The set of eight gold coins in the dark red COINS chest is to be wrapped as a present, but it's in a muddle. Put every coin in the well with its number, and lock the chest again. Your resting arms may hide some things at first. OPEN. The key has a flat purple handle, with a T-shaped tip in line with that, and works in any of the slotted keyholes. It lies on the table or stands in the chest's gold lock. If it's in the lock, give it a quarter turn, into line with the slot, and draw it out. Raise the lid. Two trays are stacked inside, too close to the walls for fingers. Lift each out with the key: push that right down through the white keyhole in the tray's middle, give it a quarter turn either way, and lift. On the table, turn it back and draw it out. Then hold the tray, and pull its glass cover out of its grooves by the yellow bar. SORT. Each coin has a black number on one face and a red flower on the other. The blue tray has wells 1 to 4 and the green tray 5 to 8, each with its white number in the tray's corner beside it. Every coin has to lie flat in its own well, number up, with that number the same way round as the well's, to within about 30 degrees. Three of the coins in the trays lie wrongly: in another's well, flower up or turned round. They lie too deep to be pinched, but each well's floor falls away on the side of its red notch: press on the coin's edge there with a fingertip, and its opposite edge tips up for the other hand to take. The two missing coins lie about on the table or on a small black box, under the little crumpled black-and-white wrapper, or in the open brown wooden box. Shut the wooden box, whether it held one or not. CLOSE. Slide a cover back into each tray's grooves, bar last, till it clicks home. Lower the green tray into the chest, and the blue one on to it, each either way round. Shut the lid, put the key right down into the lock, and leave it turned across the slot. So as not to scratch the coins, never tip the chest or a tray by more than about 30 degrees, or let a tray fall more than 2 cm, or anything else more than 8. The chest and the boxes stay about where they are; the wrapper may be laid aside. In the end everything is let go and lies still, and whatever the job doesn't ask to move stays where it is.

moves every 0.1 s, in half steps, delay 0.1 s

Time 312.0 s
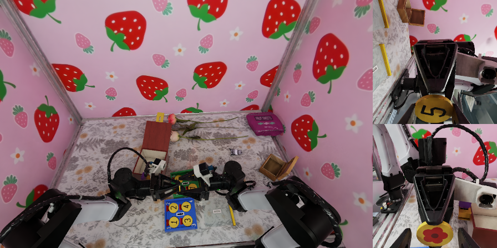C547 R502657319400501492492506599054 L498658319599502511502400498039

R558500502 L482526503489500535490
R565516511484498479500 L494542504480500551490
R571532521465498457500 L499560510473500558490
R576542532450502440493 L497586508467496566490
R582566534435504427493 L492600499462494571490
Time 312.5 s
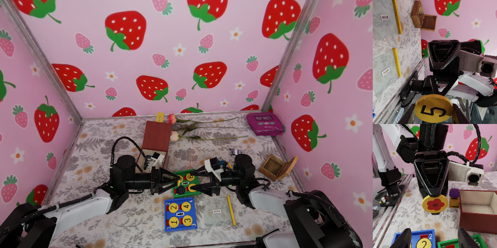C547 R511656324400509495496508600052 L498658324596523512523403503039

R600590532418512415492 L490598495464492571490
R616592531411520405500 L486598495464492573490
R630592528407528399494 L484594497466490572490
R639590523406534394500 L482590497466488572490
R643588513406538394494 L480584496468486572490
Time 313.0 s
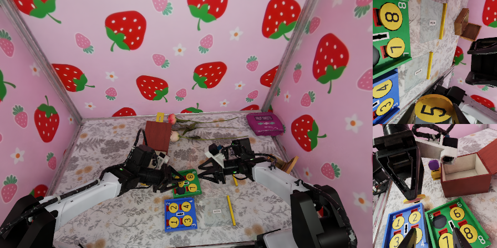C547 R524666339412548503522536591040 L501670328577563510560423521039

R638586505409542399500 L478580496470486572490
R625582494421546408495 L474576496473484570490
R607576492434548419500 L470574496473482570490
R602566506446556424494 L468574494474478572490
R598558524457560427495 L466570493474476572490
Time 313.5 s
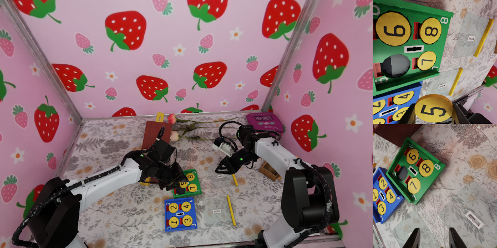C547 R544678345449586499567540562031 L503680331548587508582452533039

R598554532467564429494 L465568491476476574490
R598552536473568430500 L459566491476474574490
R586562529479570430494 L453566484478474575490
R576572524485572429500 L448566478480474577490
R549554512492552449500 L446550472483480561490
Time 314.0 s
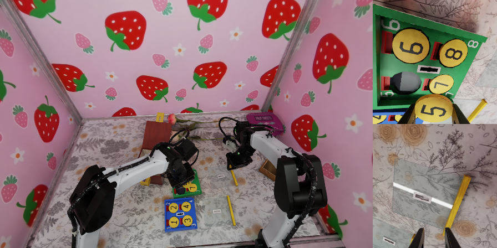C547 R557688352486599499595514529023 L505689334517598506588482544039

R531532508496534468500 L446532472485484543490
R522512502499520484500 L444516472486490529490
R514510495497512492500 L454508476488492521490
R509510493494506496500 L461508479491494517490
R505510490494504498500 L465508481491496517490
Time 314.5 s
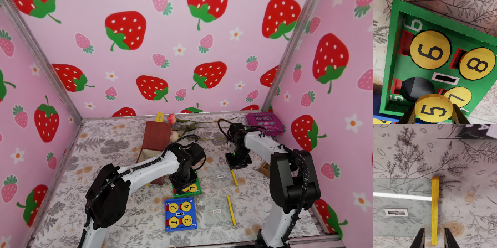C547 R560691354499600501599501516023 L502692332504600504587495548039

R503510490494502500500 L469508482491496513490
R503508490494502500500 L475508484491498511490
R501506490 L485508489493500508490
R501504490 L490506493496500504490
R501502492 L494506498
